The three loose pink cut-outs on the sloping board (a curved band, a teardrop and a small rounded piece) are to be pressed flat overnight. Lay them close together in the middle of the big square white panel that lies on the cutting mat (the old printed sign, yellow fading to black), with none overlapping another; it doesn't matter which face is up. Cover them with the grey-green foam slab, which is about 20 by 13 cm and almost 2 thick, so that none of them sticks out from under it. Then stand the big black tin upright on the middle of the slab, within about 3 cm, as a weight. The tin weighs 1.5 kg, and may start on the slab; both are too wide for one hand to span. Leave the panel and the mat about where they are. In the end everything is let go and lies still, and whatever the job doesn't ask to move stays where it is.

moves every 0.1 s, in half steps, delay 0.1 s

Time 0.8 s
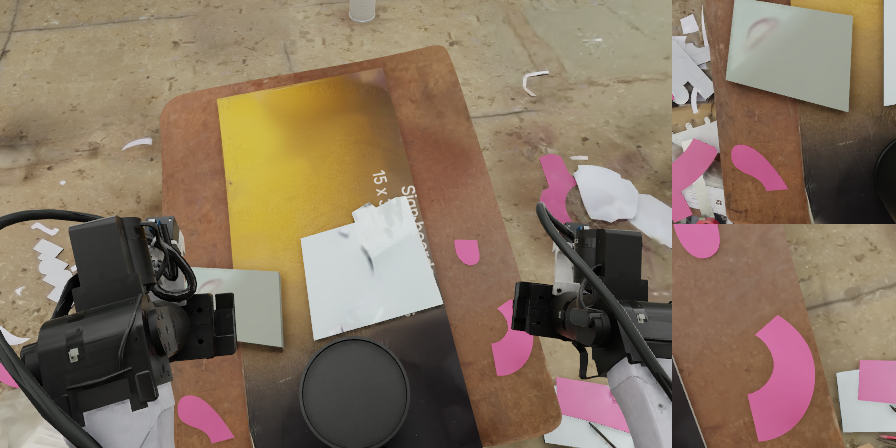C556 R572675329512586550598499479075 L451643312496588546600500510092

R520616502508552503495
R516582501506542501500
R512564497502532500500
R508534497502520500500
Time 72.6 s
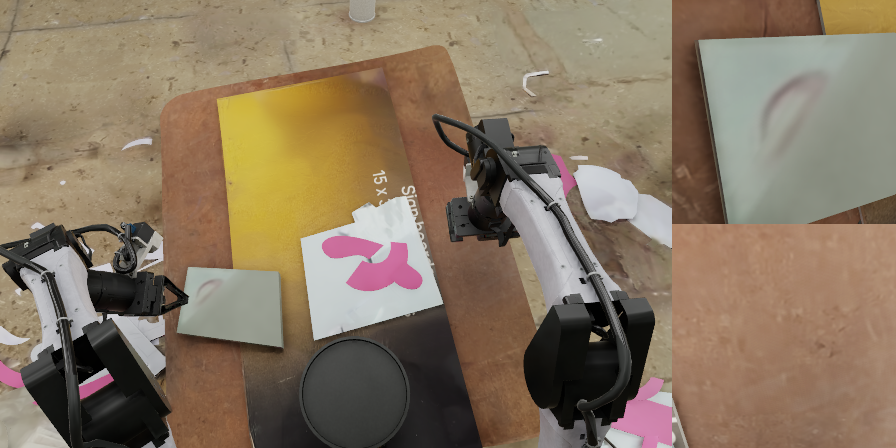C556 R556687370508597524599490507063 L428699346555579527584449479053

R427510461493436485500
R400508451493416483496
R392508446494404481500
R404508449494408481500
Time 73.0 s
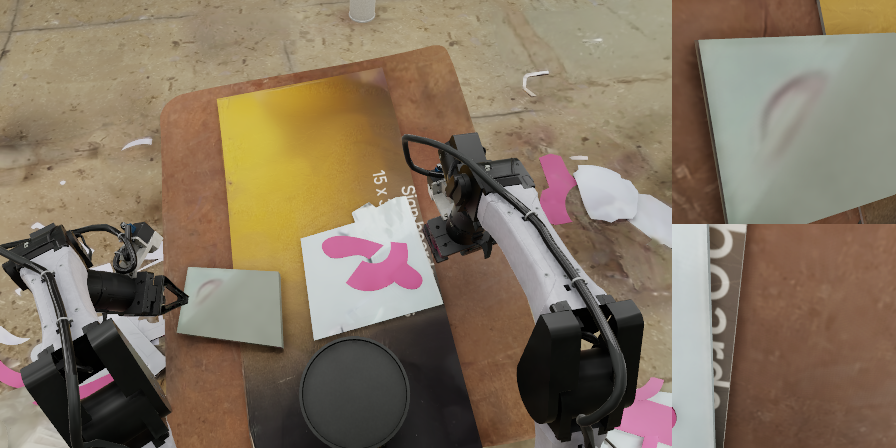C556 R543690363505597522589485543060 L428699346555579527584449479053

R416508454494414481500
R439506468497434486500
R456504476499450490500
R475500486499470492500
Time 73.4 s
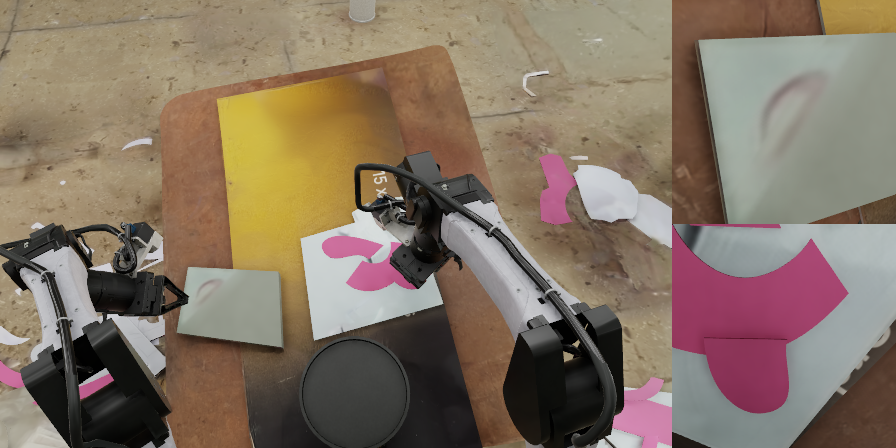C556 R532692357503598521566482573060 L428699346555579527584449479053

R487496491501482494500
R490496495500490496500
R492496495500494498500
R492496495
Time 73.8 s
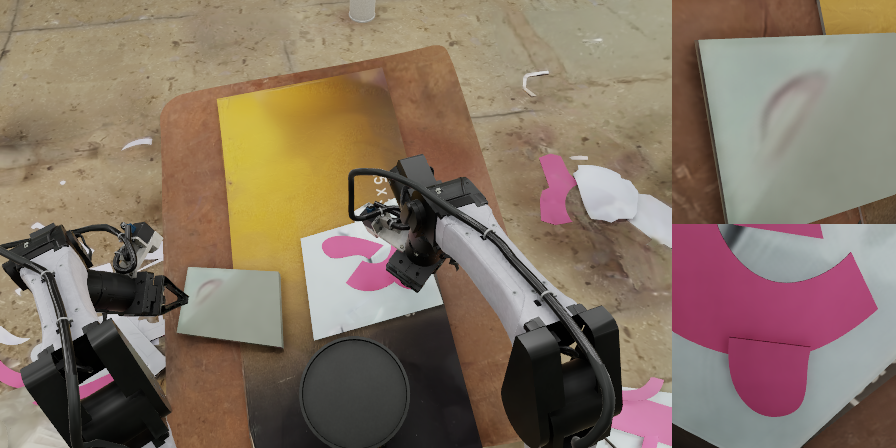C556 R531692357503598521562482577060 L428699346555579527584449479053

R492496495
R494496495
R496496498
hold
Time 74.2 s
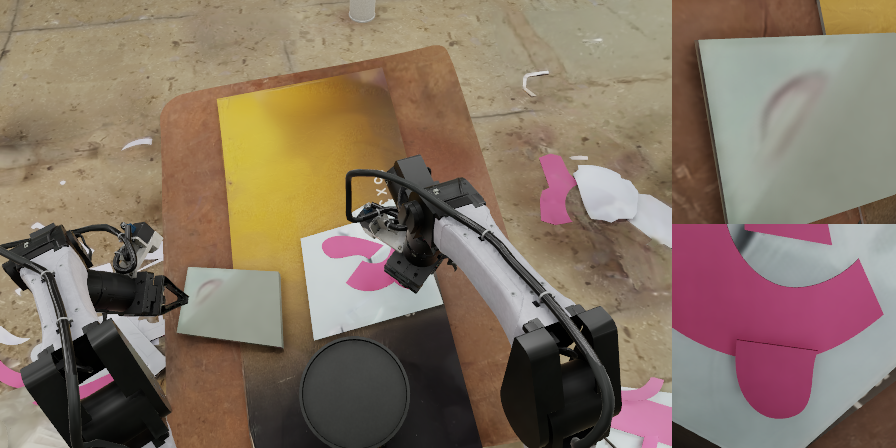C556 R530692357503598521560482578060 L428699346555579527584449479053

hold
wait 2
R495518506
R493534511500504500500
R493536511
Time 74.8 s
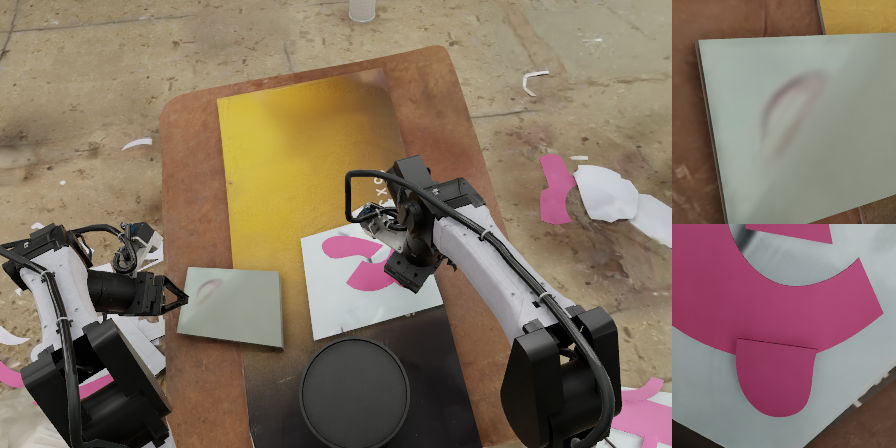C556 R529692357503597523560480577060 L428699346555579527584449479053

R496548504
R498560502494504499500
R500566498492504497500
R500564498492504497500
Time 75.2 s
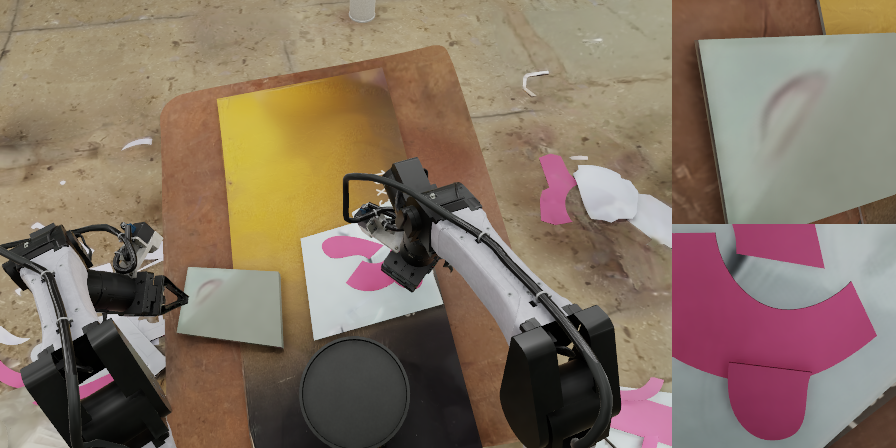C556 R529694358502597525560479577060 L428699346555579527584449479053

R500560498492504497500
R500560498490504497500
R500560496490504497500
R500562498490504499500
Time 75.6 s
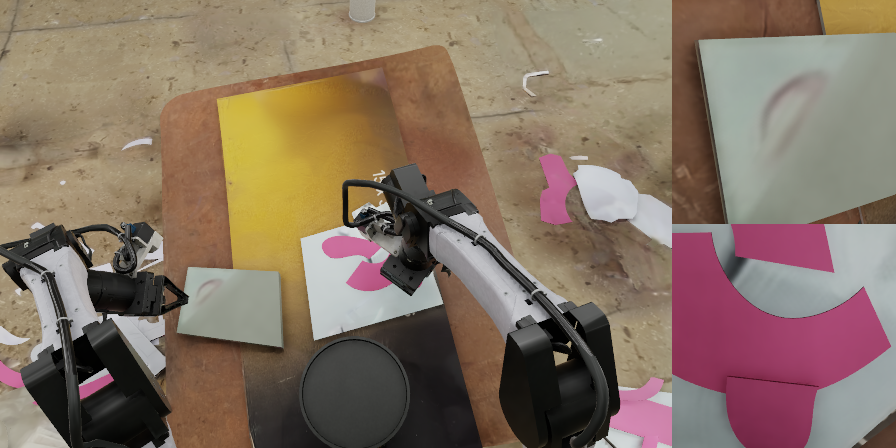C556 R529697359502597525560479577060 L428699346555579527584449479053

R500560496490504499500
R500554496490504499500
R503548494490504497500
R502544496492504497500
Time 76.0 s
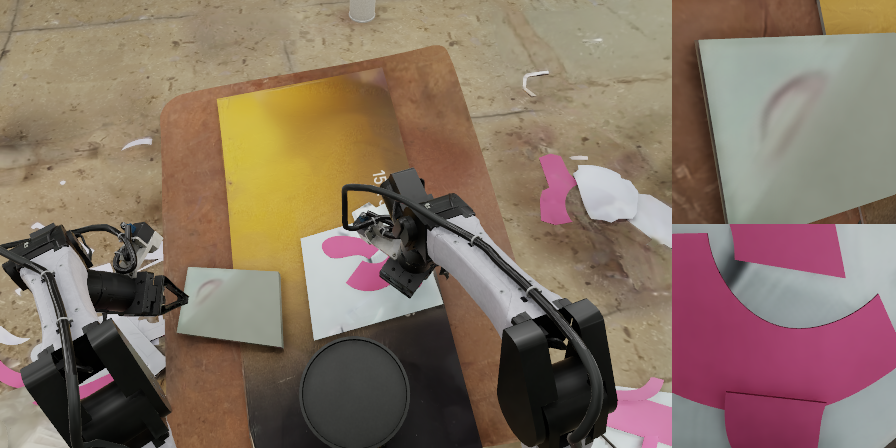C556 R529700359502597525560479577060 L428699346555579527584449479053

R502542496492504499500
R503542494490504499500
R501540494490504499500
R502534496492502499500
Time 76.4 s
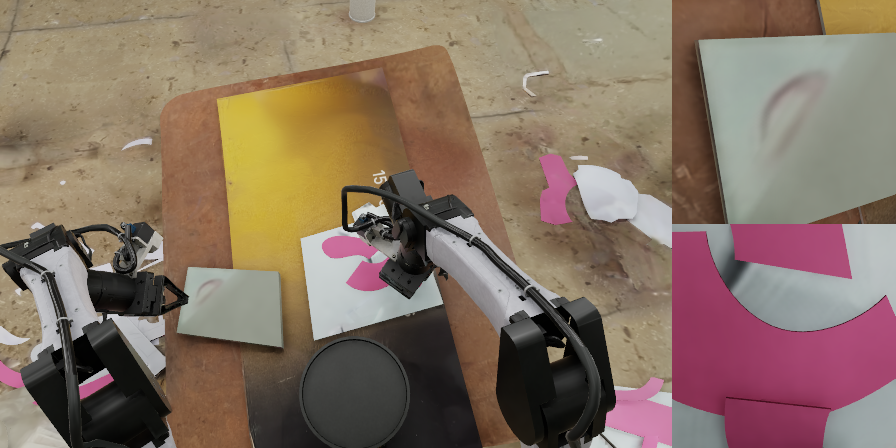C556 R529701359503597524560479577060 L428699346555579527584449479053

R502520498
R500508500
R502506500
R502506500
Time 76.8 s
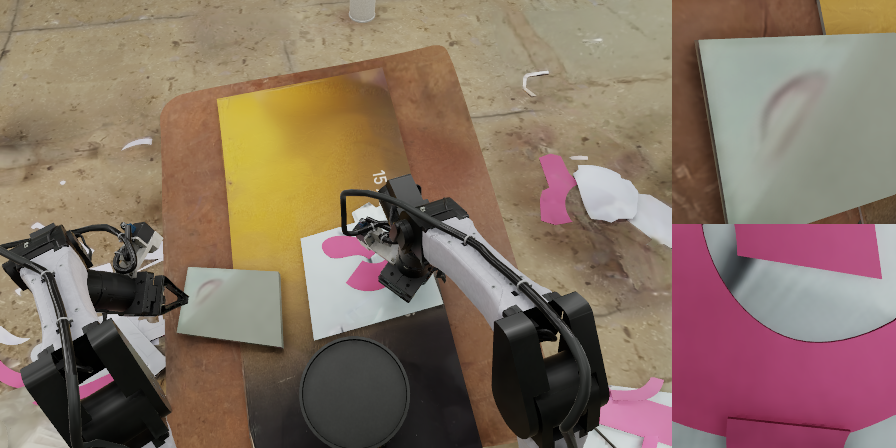C556 R529704359504598522561481577060 L428699346555579527584449479053

R502506498
R502506498
R500506498
R500504498
R500504498
R500504498
R500504498
R500504498
R500504498
R498504498
R500510498498500498493
R500516496498500496493
R502516496498502496491
R502516496498502496493
R504516496
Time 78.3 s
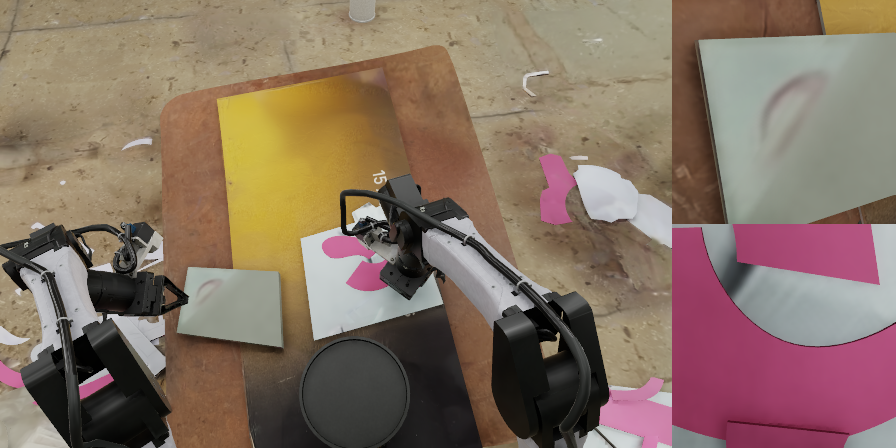C556 R528704359503597522561480577049 L428699346555579527584449479053

R507516495
R507516495
R507516495
R507516495496502496490
R507516495496502496490
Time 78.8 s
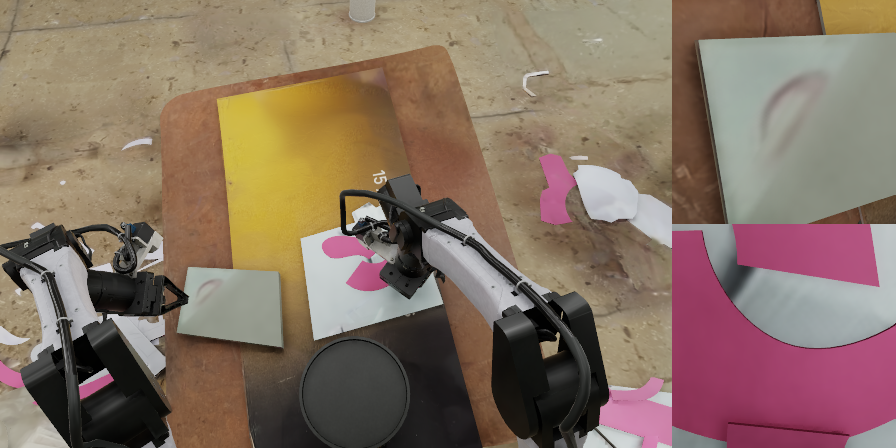C556 R528704359503597522561480577042 L428699346555579527584449479053

R507516495498502496495
R507516495496502496500
R507516495497502494500
R507516495497502494500
R506516497496502496507
R507516495
R507516495
R507516495497502494500
R507516495497502494500
R507516495
R507516495
R507516495
R504508496498502496500
R504500496500502496500
R504494498502502498500
R504486500504502498500
R504478500506502499500
R504470502508502499500
R500470502508506501500
R494470501508510501500
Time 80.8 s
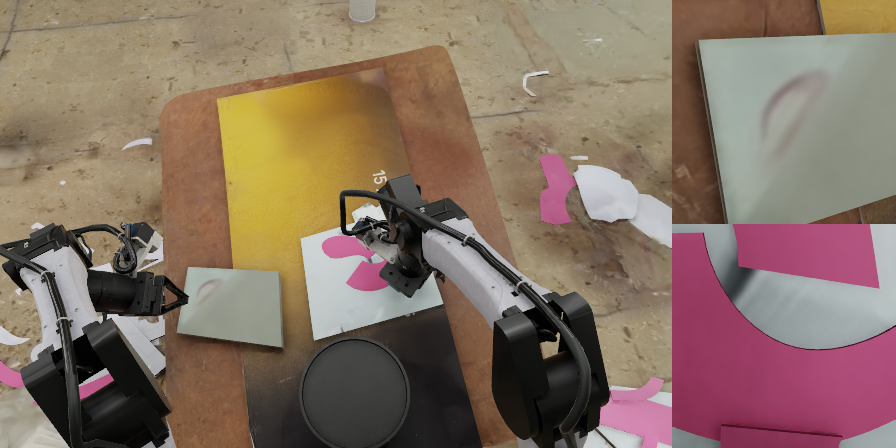C556 R528704359503597523561480577041 L428699346555579527584449479053

R486472503508516503500
R478472504508522503500
R467472507508528505500
R459472512509536507500
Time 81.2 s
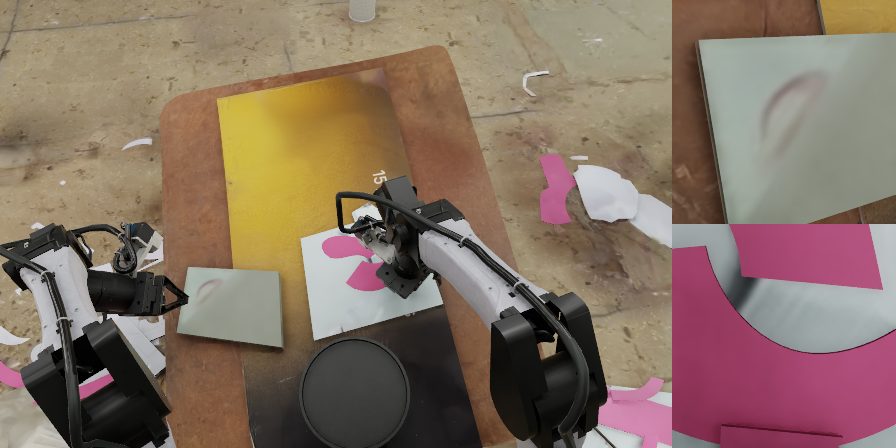C556 R526705358504598522568481571041 L428699346555579527584449479053

R450470518511544509500
R442472519511548509500
R438472519511552511500
R438472521511554511500
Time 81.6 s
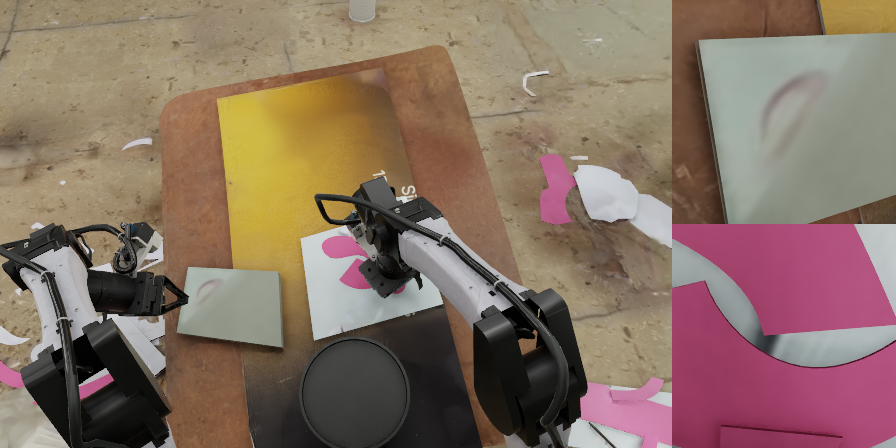C556 R520705358506598521580483558041 L428699346555579527584449479053

R438470519511556513500
R438470521513558513500
R438472519513558513500
R438472519513558513500
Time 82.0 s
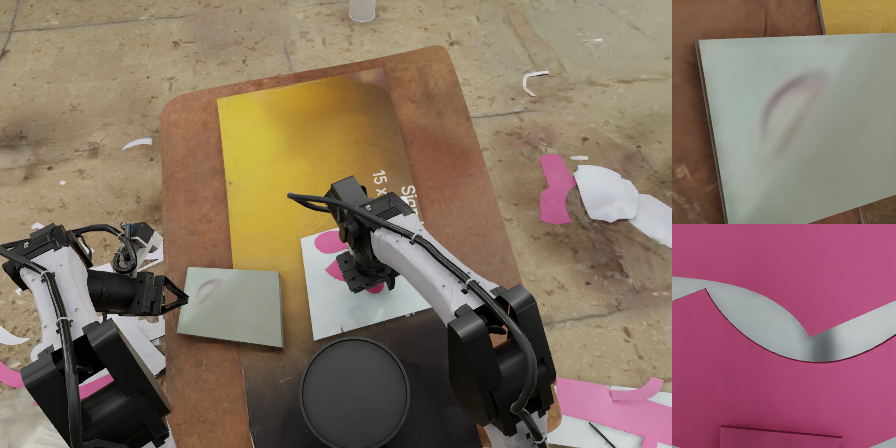C556 R511705359507598520593486535041 L428699346555579527584449479053

R440472519513556511500
R440472519513554511500
R446472519515550509500
R452472518515546509500
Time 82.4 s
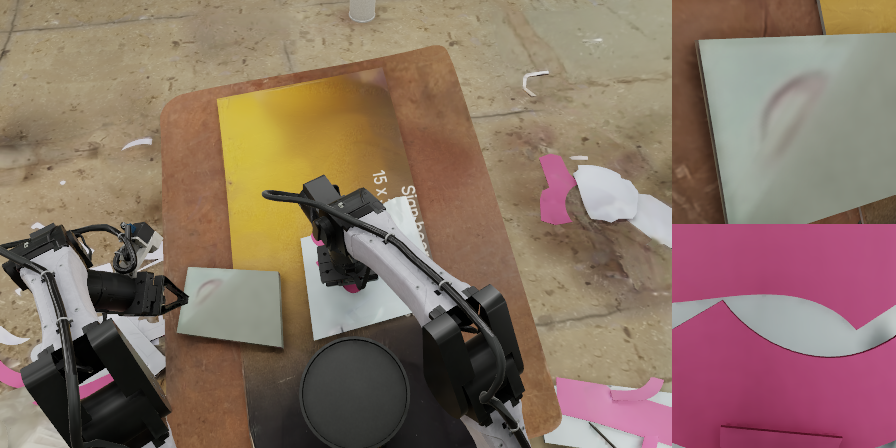C556 R502706360508598518599490510041 L428699346555579527584449479053

R460470517513538507500
R467470515513532507500
R473470516514526505500
R479470514512520503500
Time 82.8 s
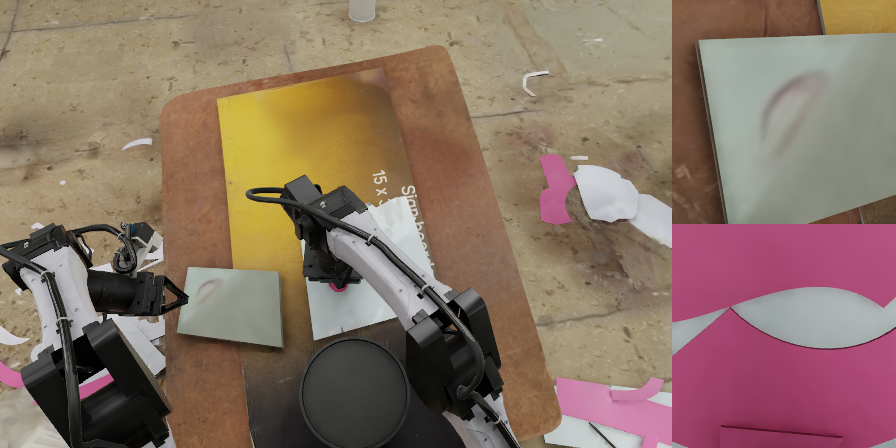C556 R497706360509598518599492492041 L428699346555579527584449479053

R485470513512512503500
R489470513512506501500
R491470511512504501500
R491470511512502501500
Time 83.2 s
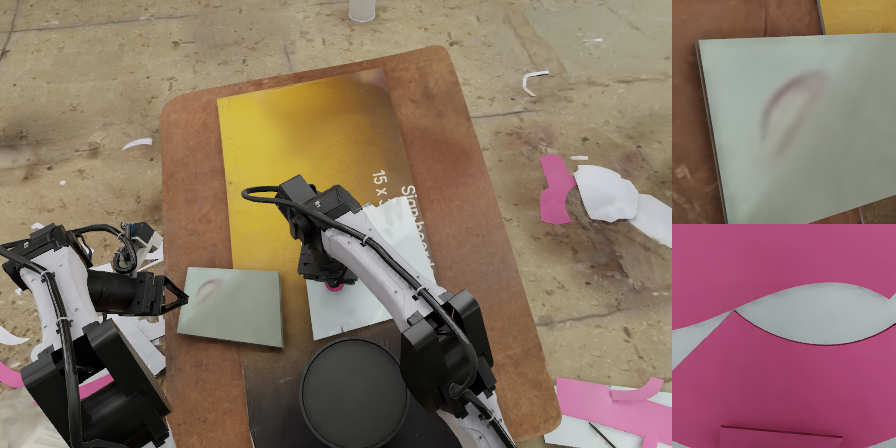C556 R496706360510598518599493485041 L428699346555579527584449479053

R493470511512500501500
R493470511510500501500
R495472510510500501500
R497476508506500501500
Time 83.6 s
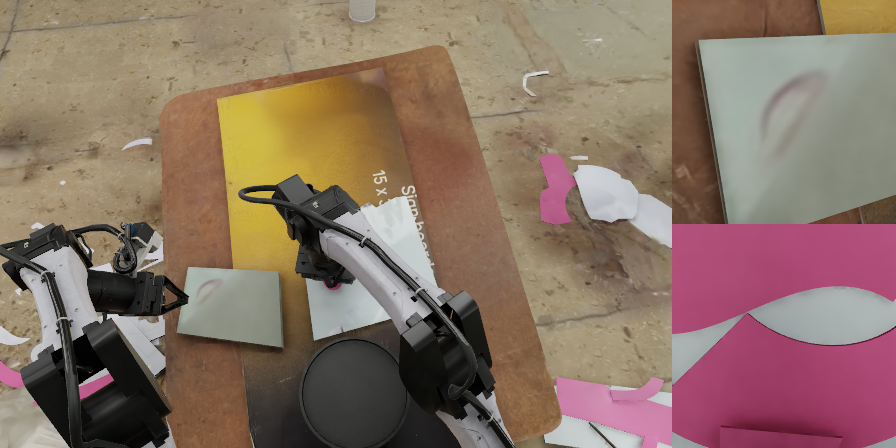C556 R495704362509597521599494485041 L428699346555579527584449479053

R502486502
R500488502
hold
hold
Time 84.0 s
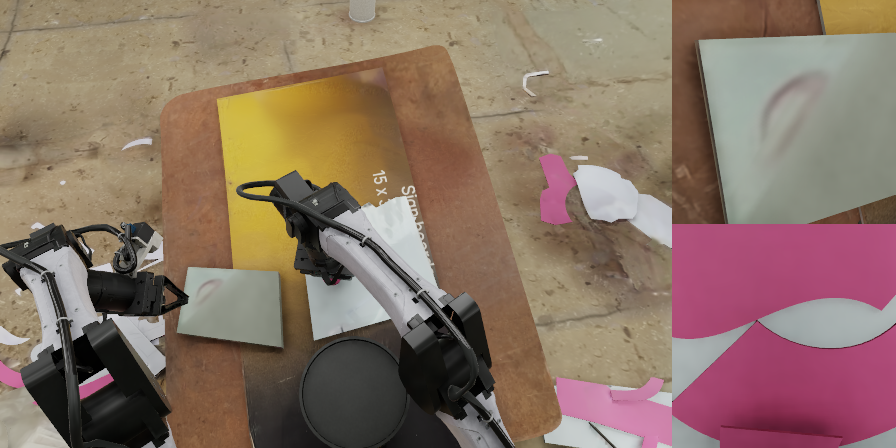C556 R495703362510597522599494484041 L428699346555579527584449479053

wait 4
R500494498502504502500
R502490496502508502500
R505486492502516504500
R509480489501522506500
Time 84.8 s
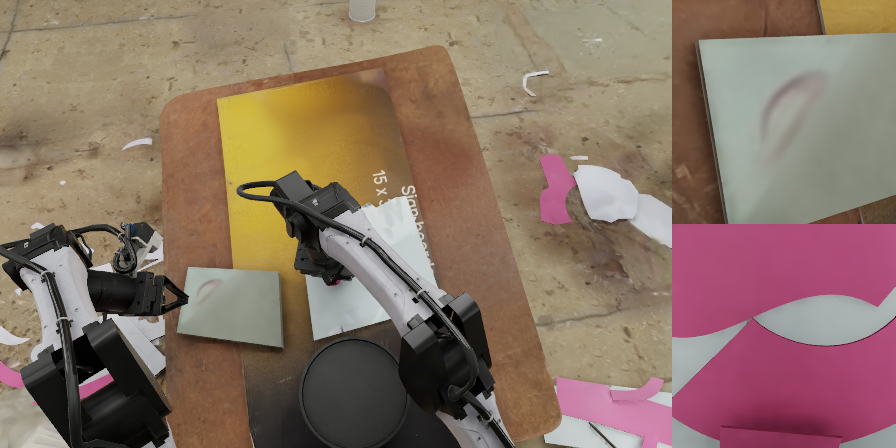C556 R495703362510597522598494483041 L428699346555579527584449479053

R520478484501532508500
R528474482503538510500
R537476485505546512500
R543480488505550512500
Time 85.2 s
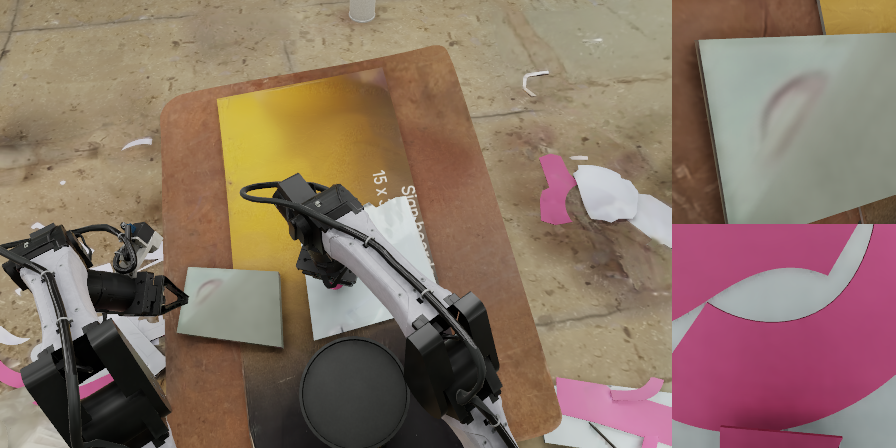C556 R497702359511597521595496469041 L428699346555579527584449479053

R551486490505556514500
R557492495503558514500
R557492493503560514500
R553492491503558514500
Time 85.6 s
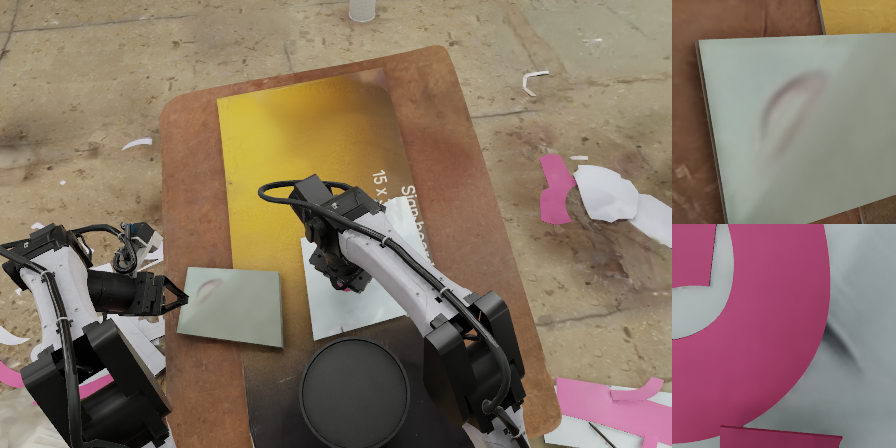C556 R504701358512597521582502443041 L428699346555579527584449479053

R551492488505558514500
R551492488505558514500
R553492489503560514500
R553494489503560516500
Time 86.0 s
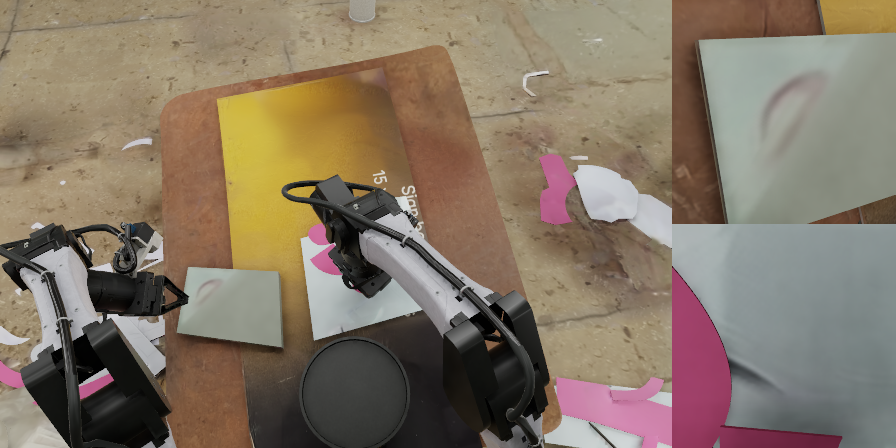C556 R510701356512597520566507426041 L428699346555579527584449479053

R551496488505558516500
R549496486505556514500
R545496488503550512500
R541498490503546512500
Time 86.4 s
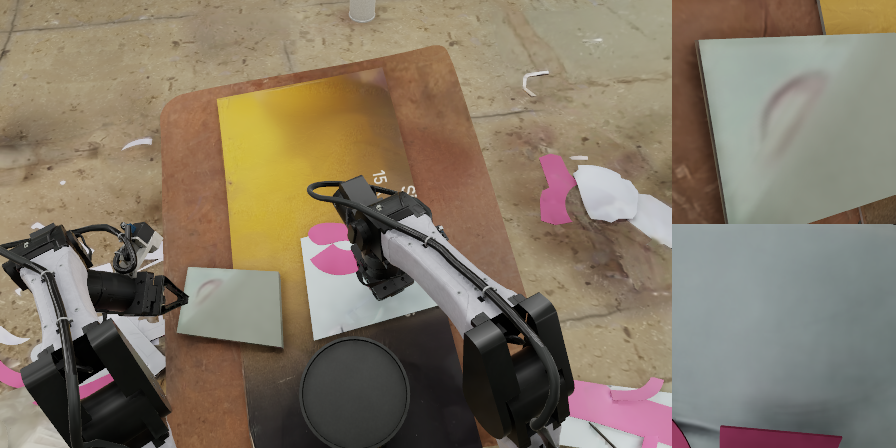C556 R518700355512598519540512409041 L428699346555579527584449479053

R533502491501540510500
R529506491501534508500
R525510494501524508500
R523512494499516506500
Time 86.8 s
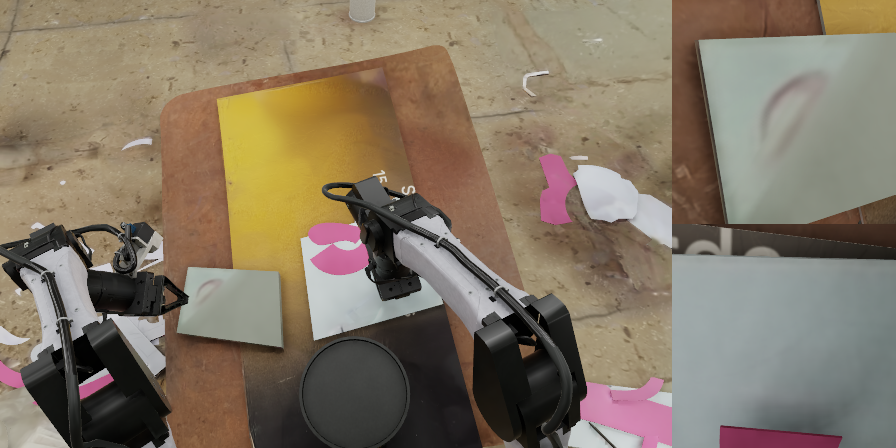C556 R521701355512598518526515405041 L428699346555579527584449479053

R523512494500510504500
R518512496500508504500
R514514495500506504500
R514514495
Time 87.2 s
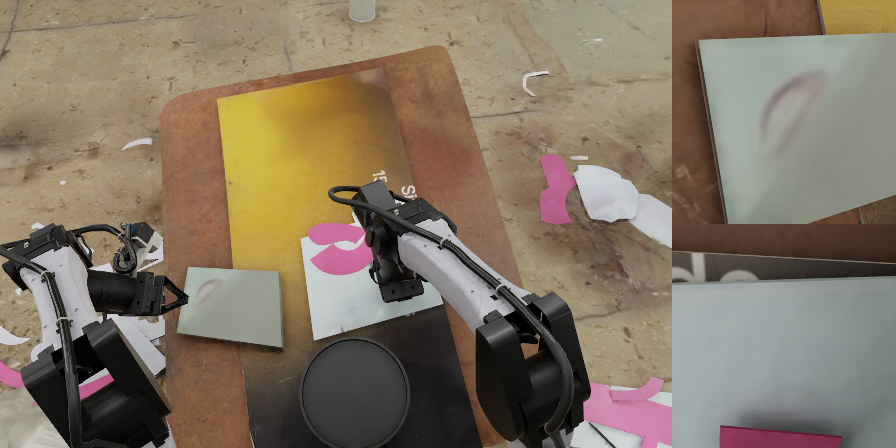C556 R523703355512598518522515404041 L428699346555579527584449479053

R515512493
R513508493
R513504493
R510502495
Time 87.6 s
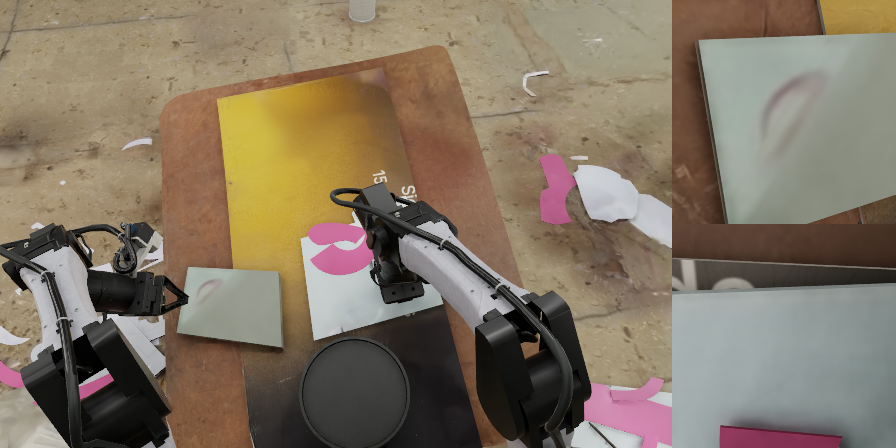C556 R523705355511598518521516404041 L428699346555579527584449479053

R511502493
R513502493
R510500495
R506500497
hold
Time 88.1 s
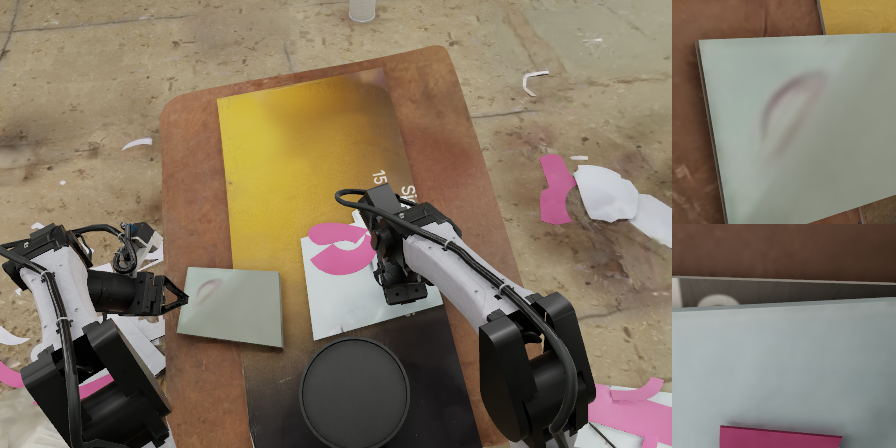C556 R525705355511598518519515403041 L428699346555579527584449479053

hold
hold
hold
R500500500500498500514
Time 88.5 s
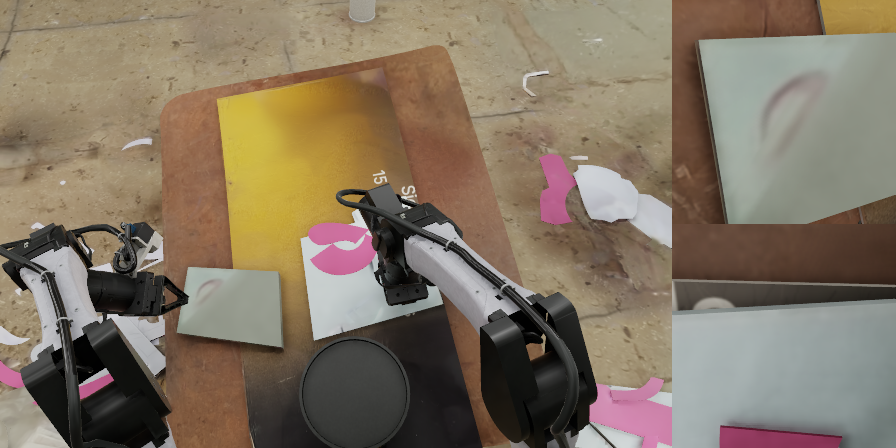C556 R525705354511598517519515403041 L428699346555579527584449479053

R500498500500498500505
hold
hold
hold
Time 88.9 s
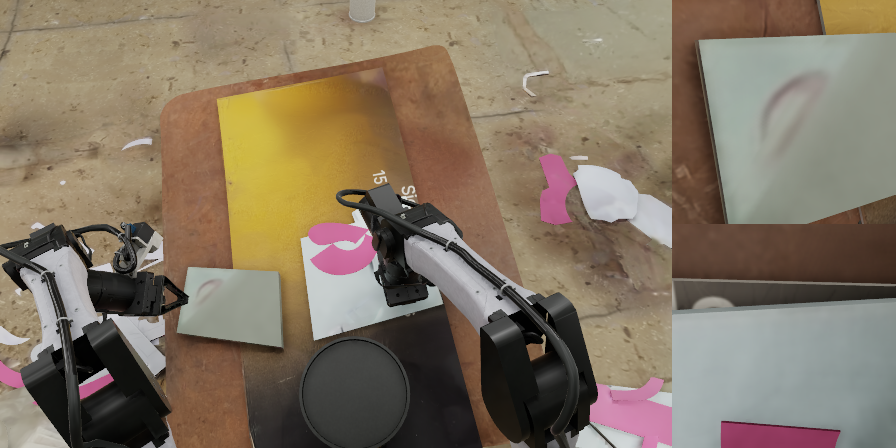C556 R525705354510598518519515403046 L428699346555579527584449479053

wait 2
R500488502502500500500
R498478504506500503500
R497464506508500503500
R497456506510500503500
R497452506512500505500
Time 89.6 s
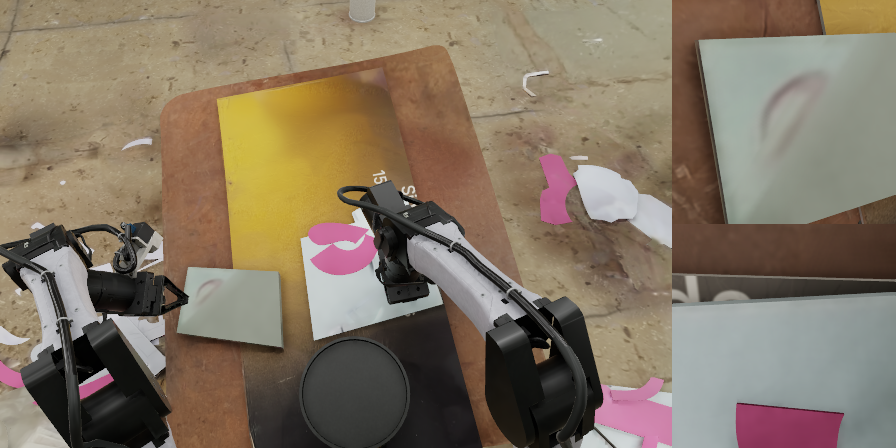C556 R525702355509597520519518404046 L428699346555579527584449479053

R497450506514500505500
R486452527512494503490
R472460546510486501490
R453472582514478501480
